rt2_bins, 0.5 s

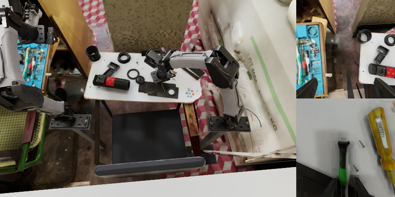R 248 -61 17, 21 8 -97, 40 -92 1, 29. L 274 451 309, 50 0 -87, 0 -100 1, 92. Camera -289 -25 908, 43 3 -90, 2 -100 -2

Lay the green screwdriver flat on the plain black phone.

0 128 128 127 128 128 128 212 128 128 128 128 128 128 0
